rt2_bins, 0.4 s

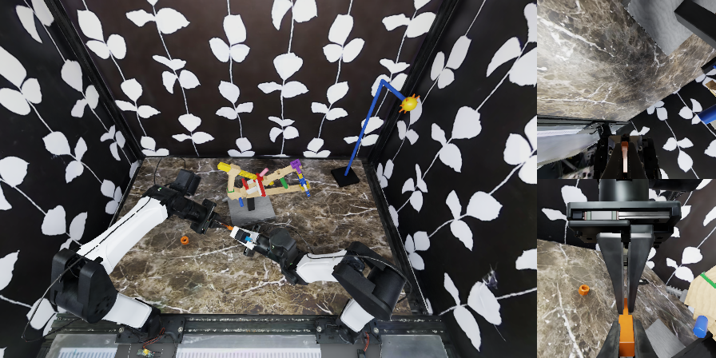R 256 56 177, 49 87 -7, 81 -42 40, 11. L 273 93 179, 4 -66 -75, 81 -42 42, 4. Camera -118 -48 892, 64 -1 -77, 0 -100 1

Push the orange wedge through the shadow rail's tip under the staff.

0 129 128 129 128 128 128 255 128 128 128 128 128 128 196
